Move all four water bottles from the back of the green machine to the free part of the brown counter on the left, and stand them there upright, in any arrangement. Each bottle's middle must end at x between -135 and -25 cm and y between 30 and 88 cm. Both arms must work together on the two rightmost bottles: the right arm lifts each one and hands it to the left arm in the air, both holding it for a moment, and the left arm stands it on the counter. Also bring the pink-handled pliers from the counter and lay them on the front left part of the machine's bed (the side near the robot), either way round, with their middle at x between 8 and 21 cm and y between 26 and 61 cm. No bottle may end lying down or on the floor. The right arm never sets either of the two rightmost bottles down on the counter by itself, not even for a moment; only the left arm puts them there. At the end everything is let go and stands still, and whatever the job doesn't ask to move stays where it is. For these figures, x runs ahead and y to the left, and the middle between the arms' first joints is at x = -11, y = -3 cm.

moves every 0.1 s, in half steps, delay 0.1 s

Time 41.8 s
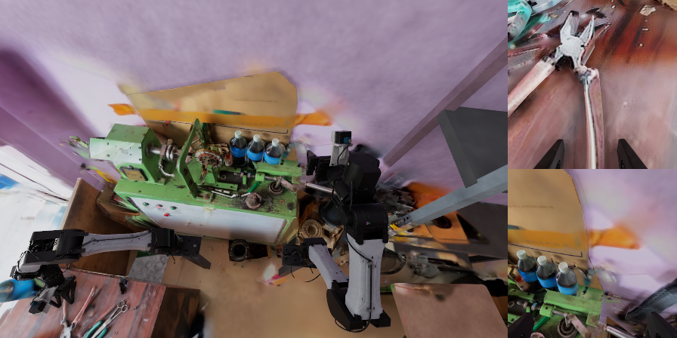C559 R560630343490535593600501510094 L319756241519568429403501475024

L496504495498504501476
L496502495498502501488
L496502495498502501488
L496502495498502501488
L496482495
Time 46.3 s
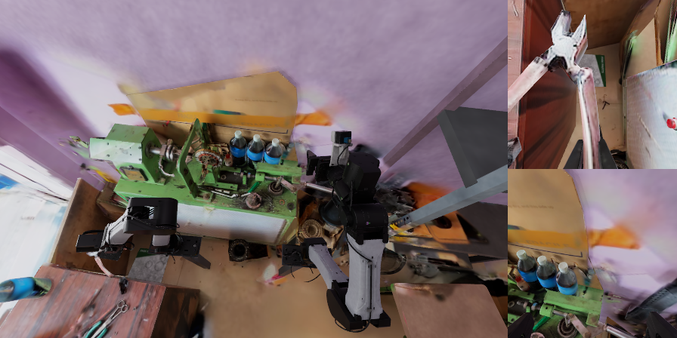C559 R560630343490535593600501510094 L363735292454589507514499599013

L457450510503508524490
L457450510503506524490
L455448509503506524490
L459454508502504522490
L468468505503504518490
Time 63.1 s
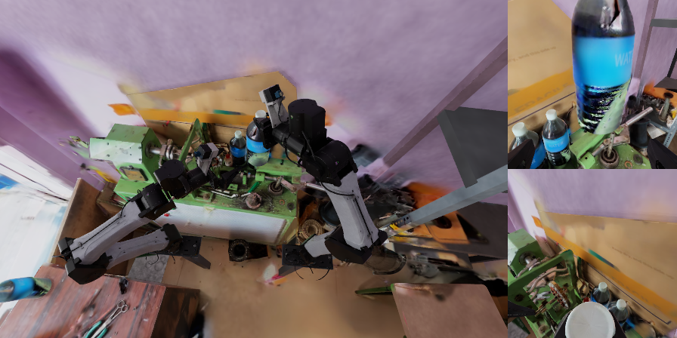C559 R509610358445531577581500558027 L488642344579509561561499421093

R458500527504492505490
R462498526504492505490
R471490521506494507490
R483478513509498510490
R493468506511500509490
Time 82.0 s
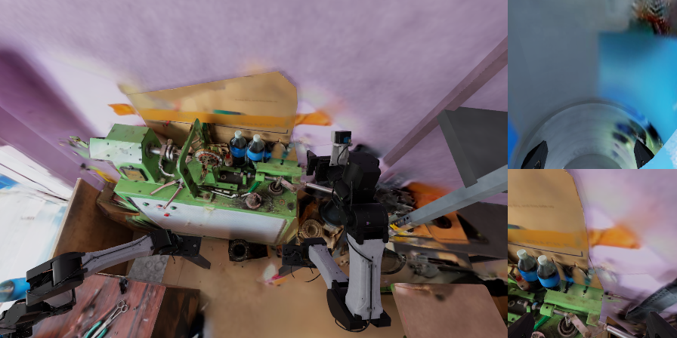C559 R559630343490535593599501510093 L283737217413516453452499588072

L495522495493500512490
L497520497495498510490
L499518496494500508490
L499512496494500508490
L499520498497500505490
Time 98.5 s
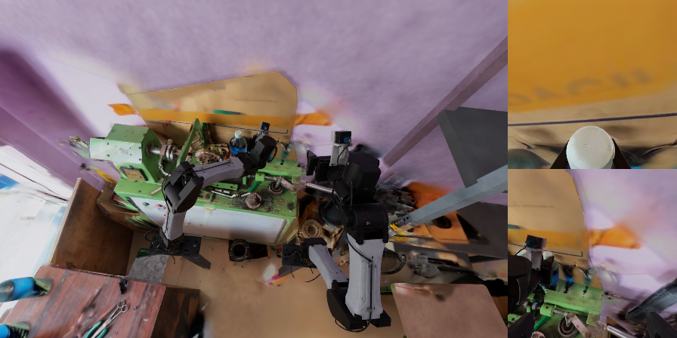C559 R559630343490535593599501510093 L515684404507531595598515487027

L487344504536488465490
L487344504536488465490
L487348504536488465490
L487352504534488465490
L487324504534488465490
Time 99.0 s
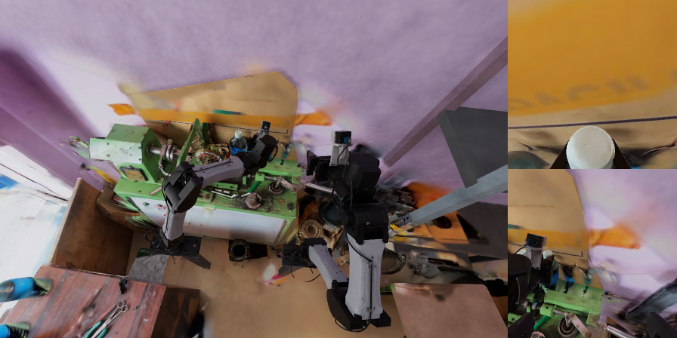C559 R559630343490535593599501510093 L515681403507530595598516488027

L485338506530490466490
L488328508526492468490
L485324500521498471490
L488322493514506475490
L488318472508518477490
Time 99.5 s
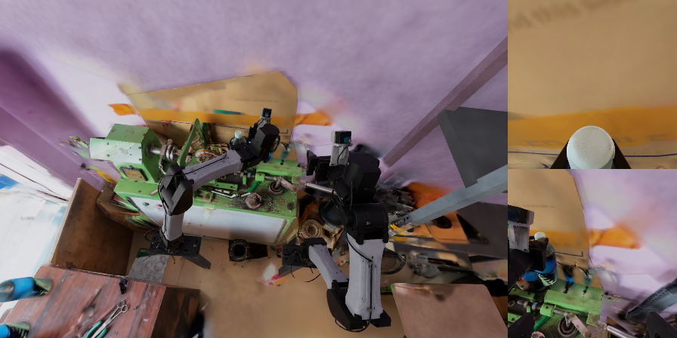C559 R559630343490535593599501510093 L515656403507522597599510491027

L488328449501532481490
L495362424491542492490
L512404411484550502490
L515442413482546511490
L515468415481542514490
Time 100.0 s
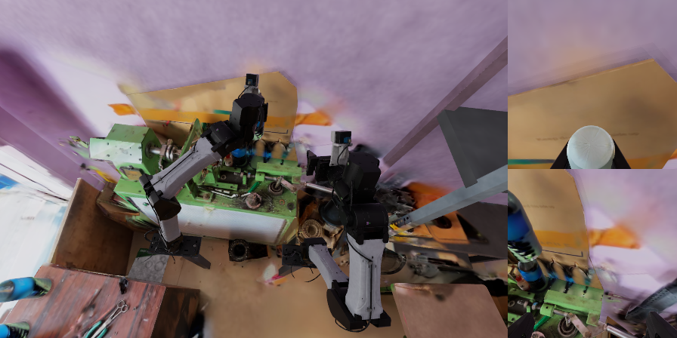C559 R559630343490535593599501510093 L505614391521514597598498479027

L496488422481536514490
L473488429482532511490
L461492443486526508490
L458492454491522505490
L462496469492520502490
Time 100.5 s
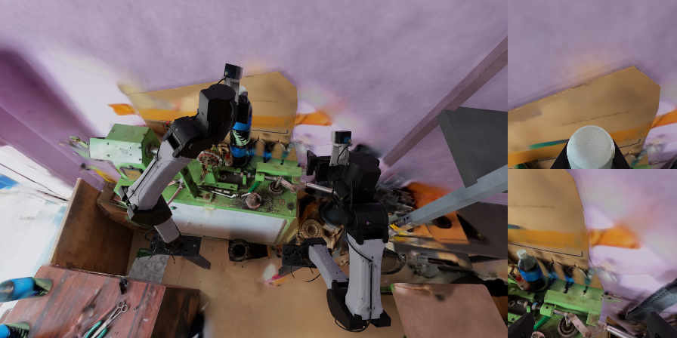C559 R559630343490535593599501510093 L492603376531520593595501469027

L492512488492518502490
L505522495490520503490
L510528497488520503490
L501526496488522503490
L510522499490520501490
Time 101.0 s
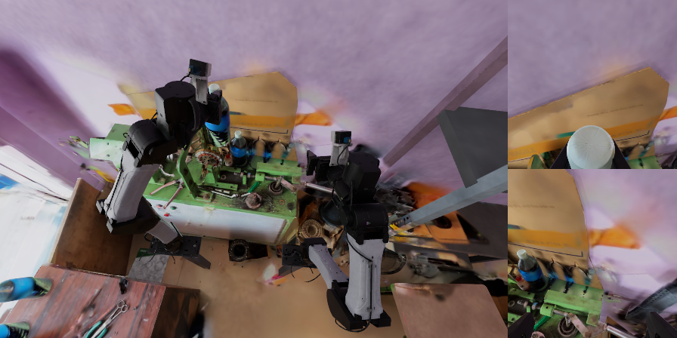C559 R559630343490535593599501510093 L476599370531521593595502468027

L499516496493518498490
L495514495495520497490
L488520495493520498490
L509530508492518500490
L514538513488516503490
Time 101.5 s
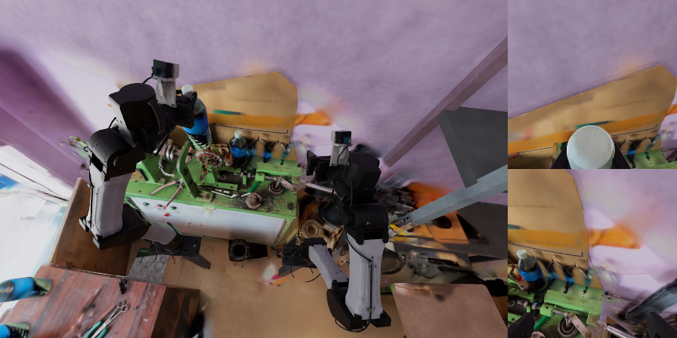C559 R559630343490535593599501510093 L459594362529518594596501471027

L517546524486514502490
L508550529484512502490
L521548536486514502490
L515540531488510501490
L507534533489508499490
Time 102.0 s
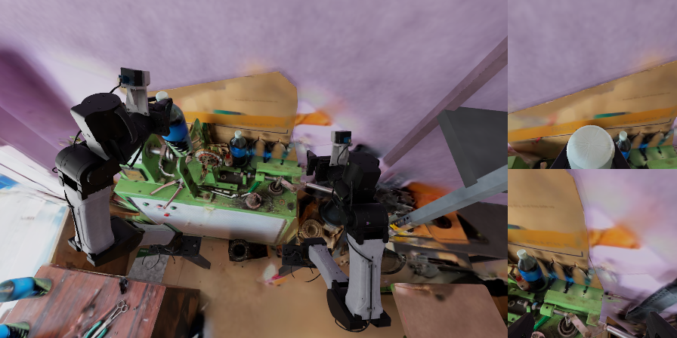C559 R559630343490535593599501510093 L446595357523519595597502476027

L496532537489502497490
L509534547489504499490
L506534550487502499490
L497532555487500498490
L482532559486494496490
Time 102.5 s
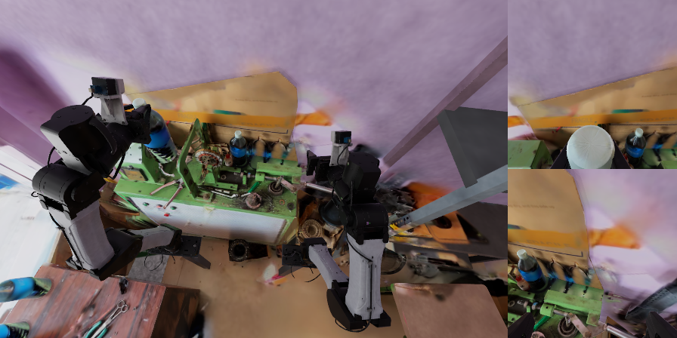C559 R559630343490535593599501510093 L433595351510519598599502489027

L499526561489500497490
L498520557493500496490
L492514559496500493490
L480512562496494493490
L491514569494500493490
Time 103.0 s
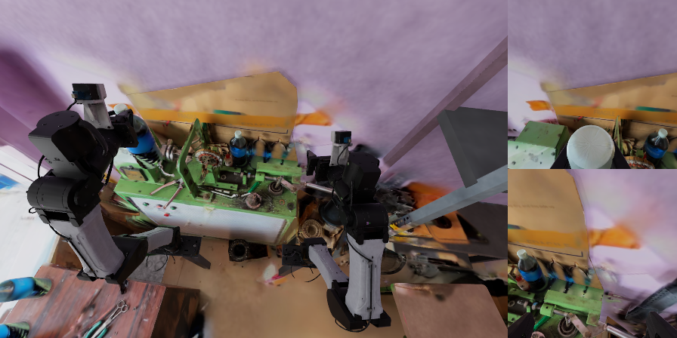C559 R559630343490535593599501510093 L421596347491520598600502508027

L500518579492506494490
L503518584493508491490
L500516587493508491490
L502516587493508491490
L502516587494510493490
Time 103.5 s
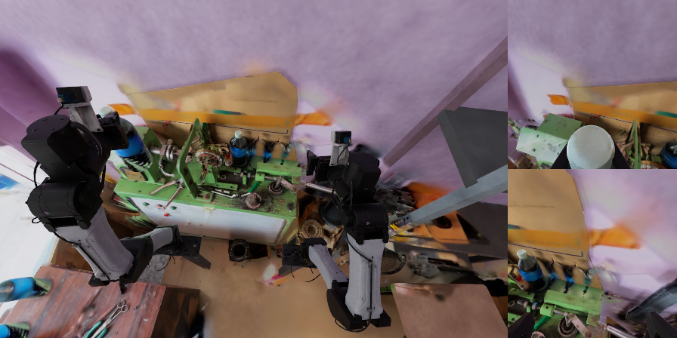C559 R559630343490535593599501510093 L415596345481521596598502519027

L504514588496512493490
L502514589496510493490
L501514589496512493490
L499514590495512491490
L503514591495512491490
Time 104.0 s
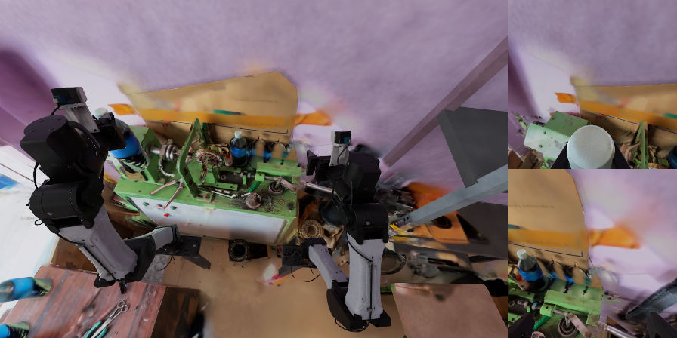C559 R559630343490535593599501510093 L412596345476521595597502524027

L510514593496516493490
L514514594496518493490
L514514594495518491490
L512514594495518491490
L512514592495518491490
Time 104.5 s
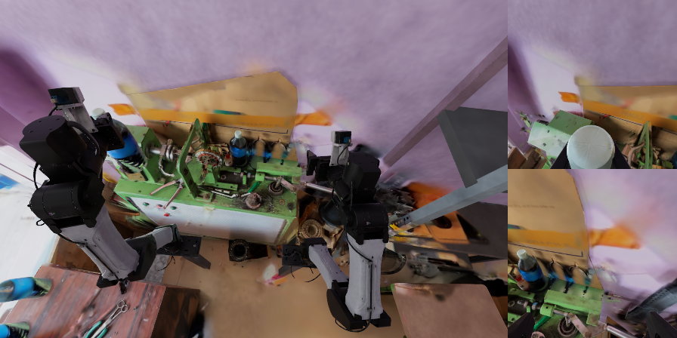C559 R559630343490535593599501510093 L412596344475521595597502525027

L512510584498516492490
L511504574500514494490
L508490550507510496490
L507474519512506499490
L507464490517504501490
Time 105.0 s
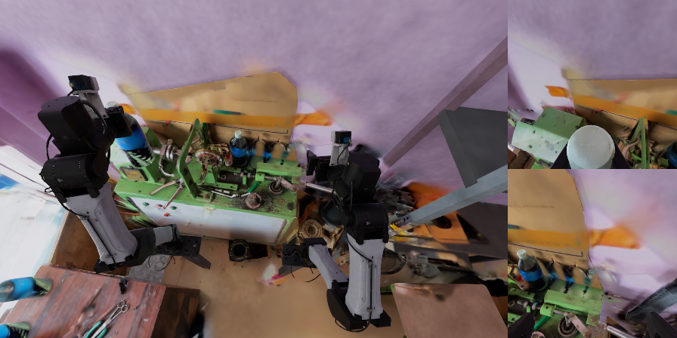C559 R559630343490535593599501510093 L412603359483530594598500518027

L504466478515500502490
L502472479511500503490
L499480488509498502490
L498490499
L496498507
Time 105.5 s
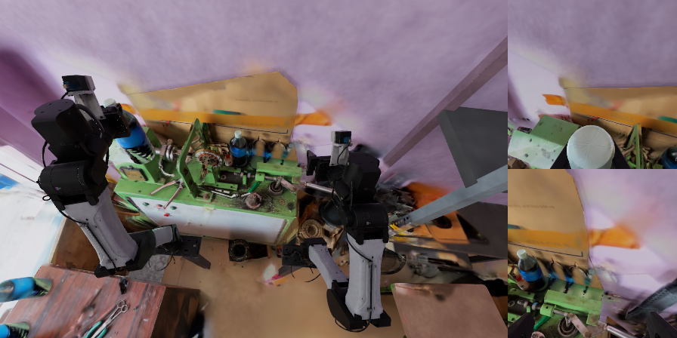C559 R559630343490535593599501510093 L414598355484523596599499517027

L495502510
L495502510
L496502509
L496500509
L496500509
L498498507
L497496505
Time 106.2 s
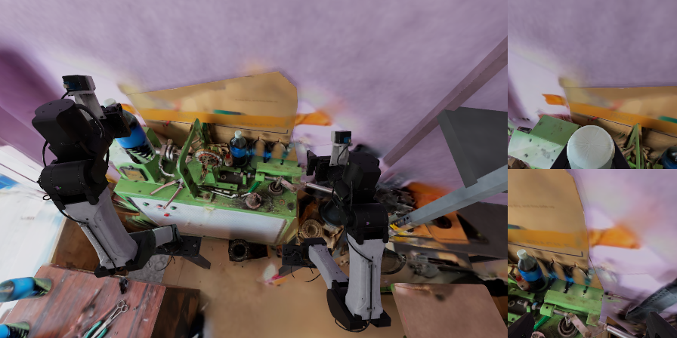C559 R559630343490535593599501510093 L414599356484525596599499517027

L499494502
L499492502
L498492501
L498492501
L500492500
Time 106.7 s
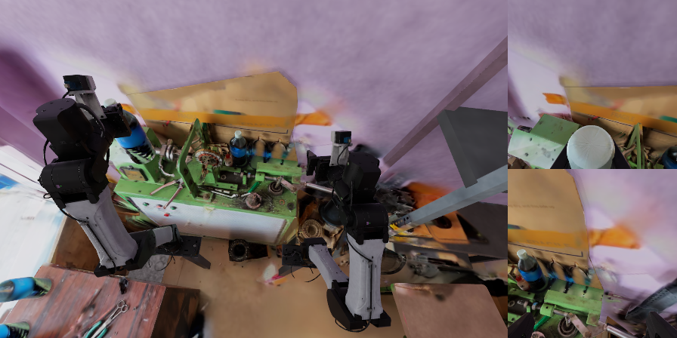C559 R559630343490535593599501510093 L413599356484525595599499517027

L497492503
L486494508502494501490
L470498517502488501490
L449502527502482501490
L424506532502472501490
L402510534503466503490
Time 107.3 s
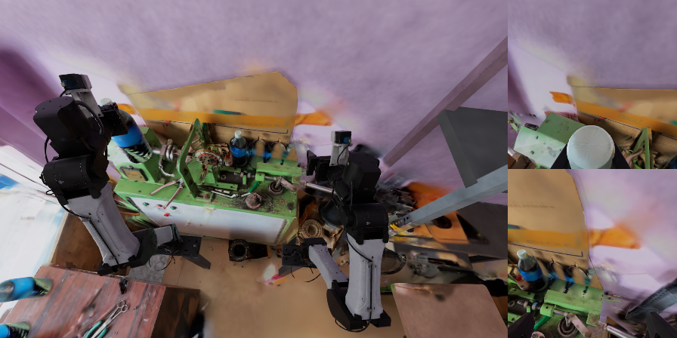C559 R559630343490535593599501510093 L406601359474526593596499527027

L384512531505462503490
L362514521507456504490
L346518507508452506490
L332520488509448508490
L322524466509446508490
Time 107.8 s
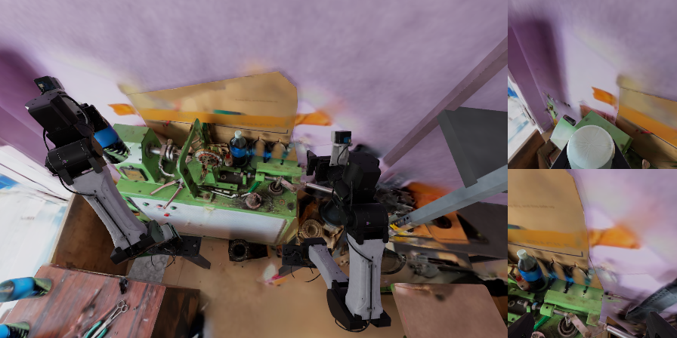C559 R559630343490535593599501510093 L376611362445529578582499558027

L312528439509442510490
L310534409510440512490
L316538380508438512490
L328542349506436515490
L346544324506436515490
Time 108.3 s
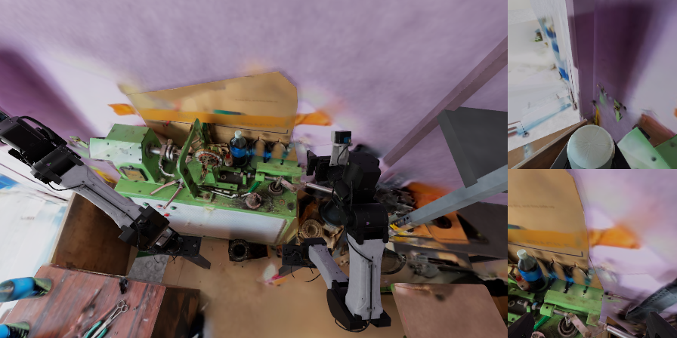C559 R559630343490535593599501510093 L336628341416531545547499588027

L368546301505436517490
L392546283503436518490
L421546275501438518490
L451544271499440519490
L479540273499442519490
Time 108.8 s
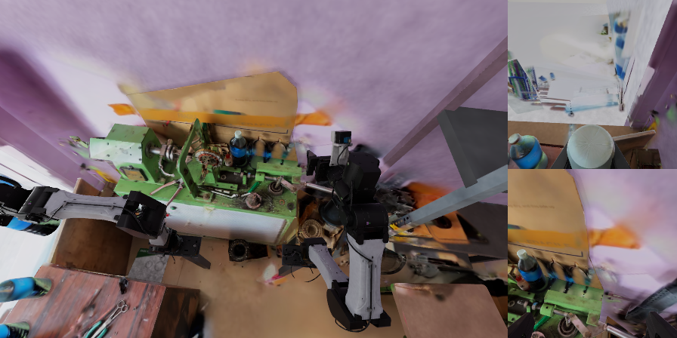C559 R559630343490535593599501510093 L313649294405532501501499600027

L504536282497444518490
L525530297495448518490
L541524316495452518490
L551518338492458517490
L556512361492462517490
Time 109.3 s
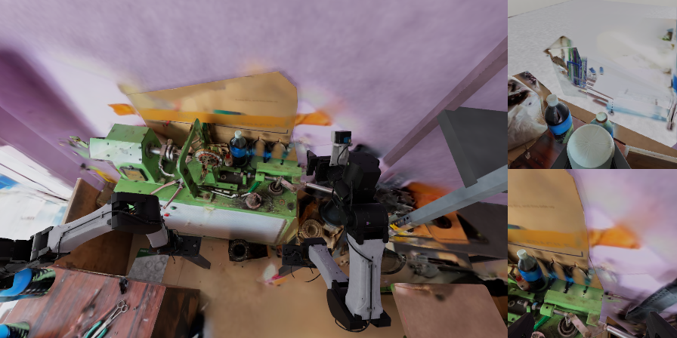C559 R559630343490535593599501510093 L319667250412531464462499592027

L555502387492470515490
L548494412492476515490
L536484436492482515490
L523474462491490513490
L508466485493498512490
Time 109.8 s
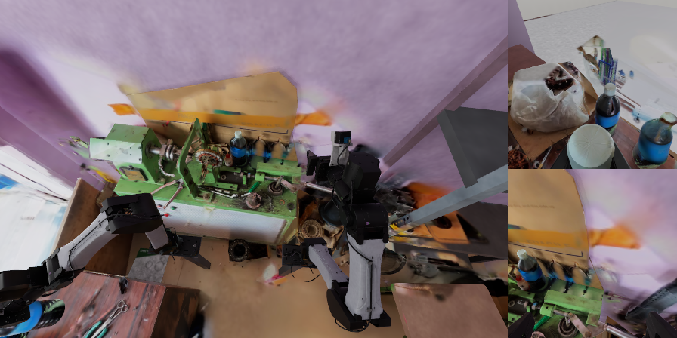C559 R559630343490535593599501510093 L330675231421530447444500583027

L499462498493502510490
L496462501493502510490
L499464502495502510490
L499468502494502508490
L499470502496502507490
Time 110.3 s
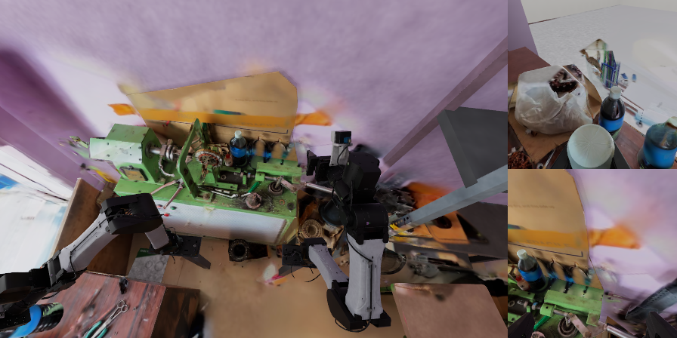C559 R559630343490535593599501510093 L330674230421528446444500583027

L499470502496502507490
L499470502496502507490
L501470502496502507490
L500472500496500507490
L500472500496500507490
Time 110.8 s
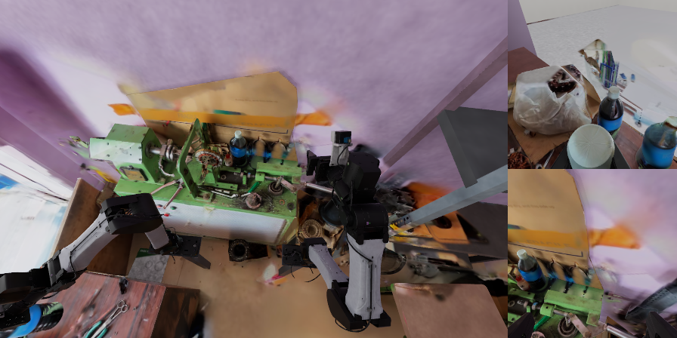C559 R559630343490535593599501510093 L329674231420528447445499583027

L502472499495500505490
L502472499495500505490
L500474500495500505490
L499478498495500505490
L497484497
L497486497
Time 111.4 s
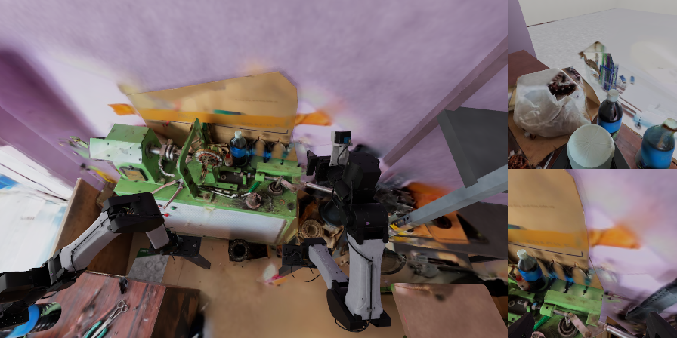C559 R559630343490535593599501510093 L330672231419526447445499583027

L497488497
L498492499
L498496499
hold
hold
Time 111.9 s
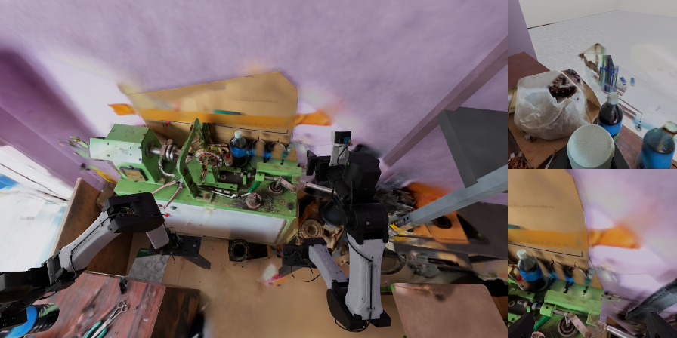C559 R559630343490535593599501510093 L330670231419525447445499583027

L477512484
L456526469
L433538455
L443538462
L449548467
L451552468
L441556461
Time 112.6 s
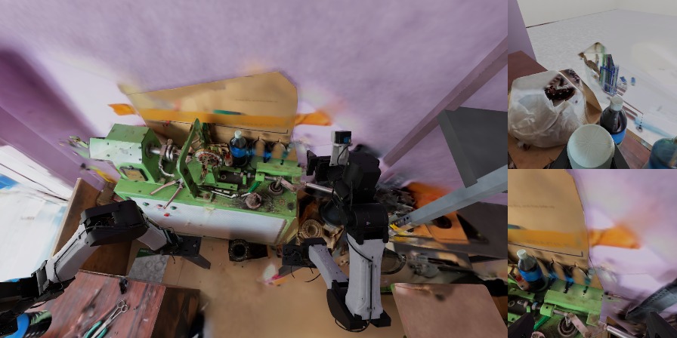C559 R559630343490535593599501510093 L320678224419526447445499583027

L451544468
L464556477
L472564481
L474566482
L482584488
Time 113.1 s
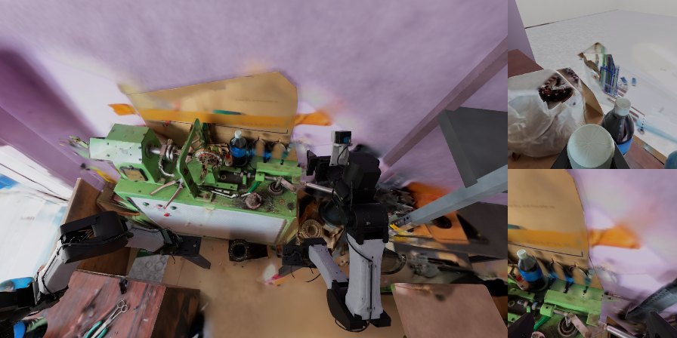C559 R559630343490535593599501510093 L312687219419524446445499583027

L493594496
L500594500
L505596505
L508592506
L510586507
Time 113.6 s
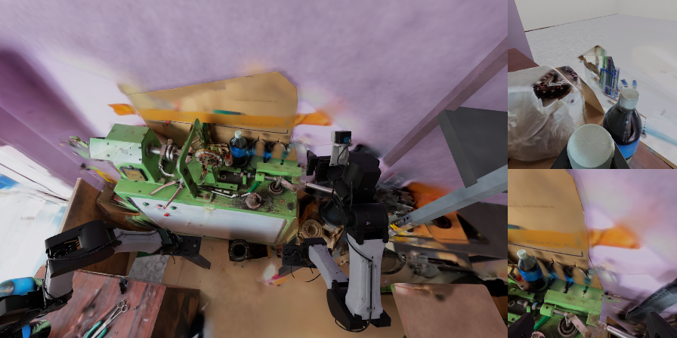C559 R559630343490535593599501510093 L310698218419522446445499583027

L510576507
L511570509
L511566509
L513564509503500495490
L513560511504500493536
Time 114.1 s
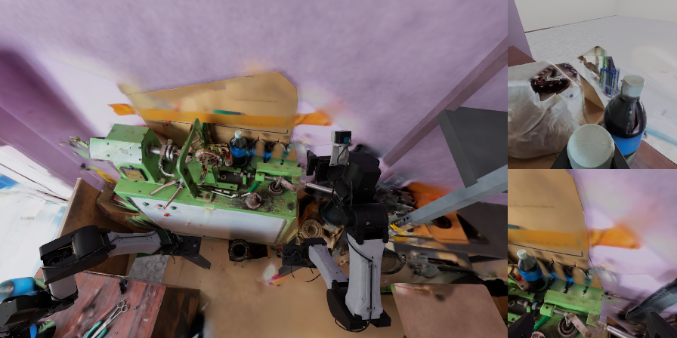C559 R559630343490535593599501510093 L310703217418521446445499583027

L513556511504500493536
L515558510505500490529
L521618515520500469500
L523666516531500454500
L523690516537500446500
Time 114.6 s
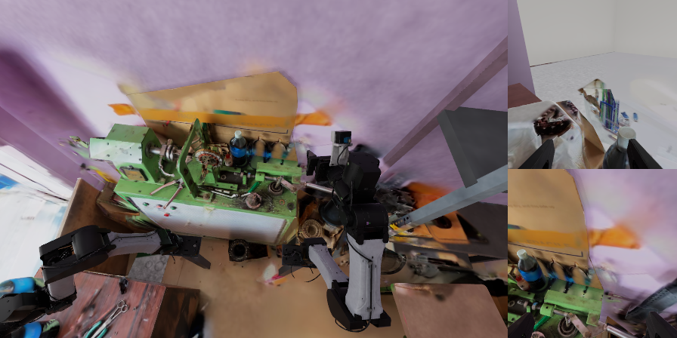C559 R559630343490535593599501510093 L308686216417495445445499583061

L523692516537500446500
L521682515535500448508
L516658512531500454508
L518604513526500461505
L523548516519500472500
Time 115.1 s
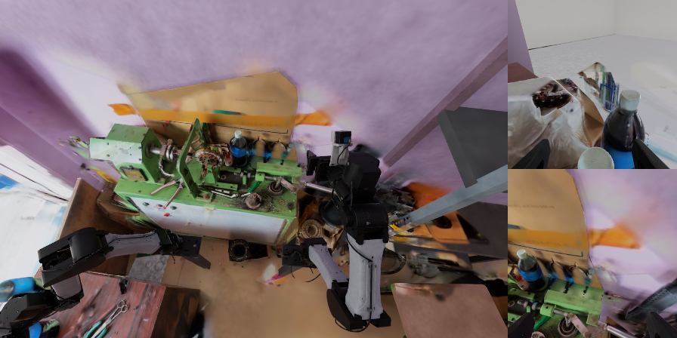C559 R559630343490535593599501510093 L310702218417513445445499583068

L533494522515500479508
L541446528510500485508
L547410534507500490513
L551404540507500488509
L555424547512500482512
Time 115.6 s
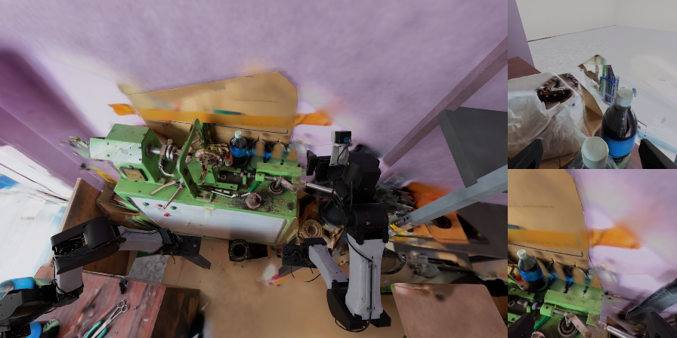C559 R559630343490535593599501510093 L317687222417512445445499583084

L557442552516502475508
L558454556520504469506
L554454564522506467500
L549446571522508467500
L550442579523510464500
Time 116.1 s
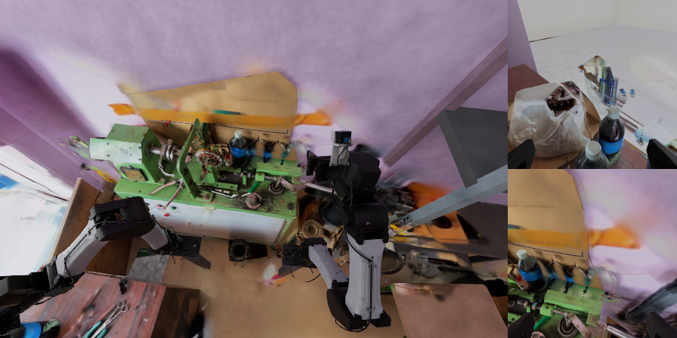C559 R559630343490535593599501510093 L326666230417517447446499584093

L541478563520508467500
L530516541518504470500
L520550526517502472500
L514552519516502475500
L511538518511502480500
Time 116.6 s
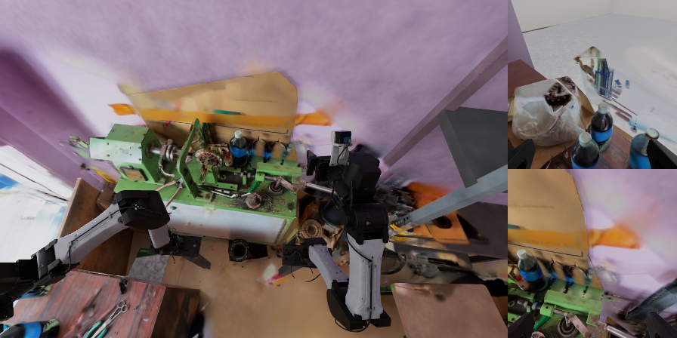C559 R559630343490535593599501510093 L330659236417525450448499585093

L509530516510502483500
L508522514508502485500
L509514510507500490500
L508508506504500493500
L507506504
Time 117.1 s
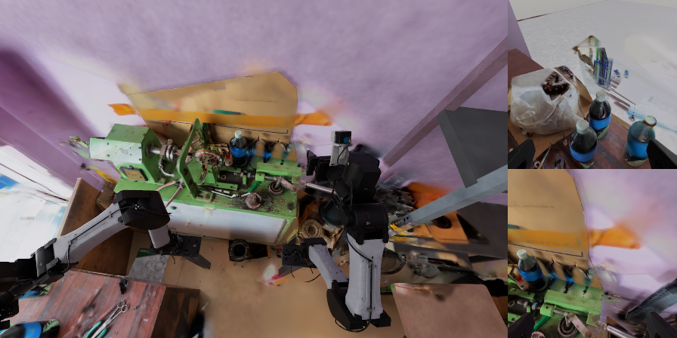C559 R559630343490535593599501510093 L330663237419532452449499586093

L505502503
L502494501
L502490501
L501490502
L500494500
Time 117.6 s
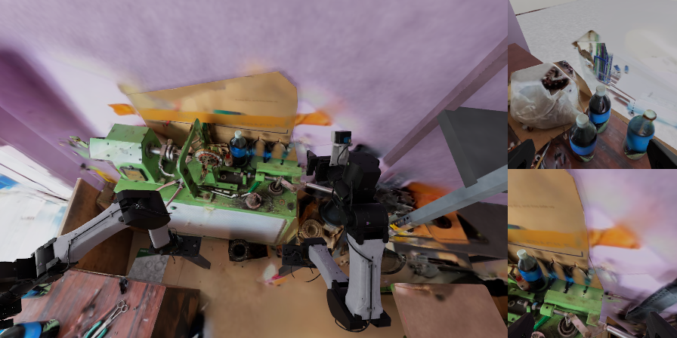C559 R559630343490535593599501510093 L331663238419534452449499586093

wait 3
L496500501
L491498511501504502500
L481496528501508502500
L472494548501514502500
L463492567499520502500
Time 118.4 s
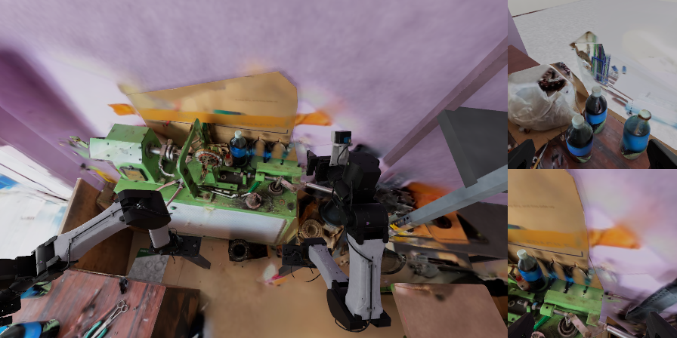C559 R559630343490535593599501510093 L329663242417534456453499588093

L459490582501524502500
L456488600501528502500
L454486617501532502500
L459488632500536500500
L465492647501540498500
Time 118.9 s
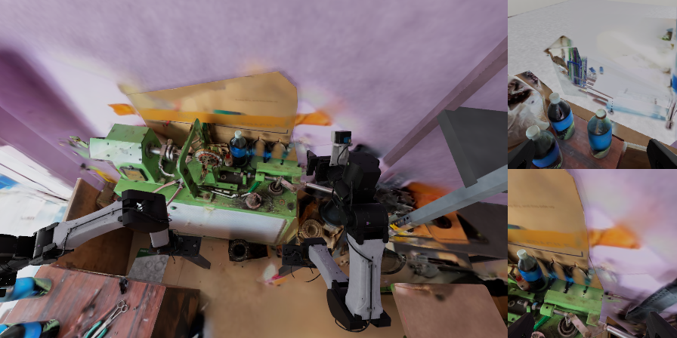C559 R559630343490535593599501510093 L319660265408531475474499596093

L474492663501544498500
L482492678501546498500
L496494690499550498500
L513492698499552498500
L531490703499554496500
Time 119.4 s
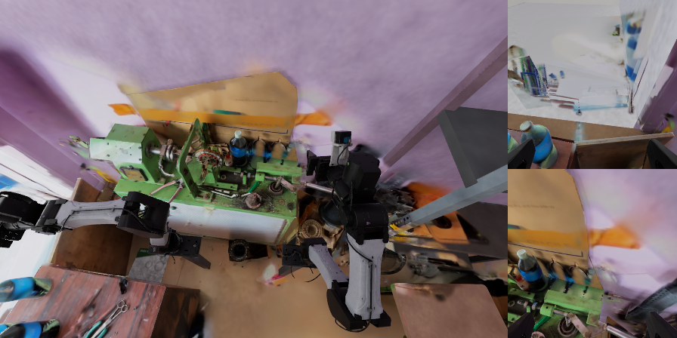C559 R559630343490535593599501510093 L315657305405530509510499600093

L549488709499556496500
L570486709499558498500
L590490705499558498500
L613494699499560496500
L633488691499560496500
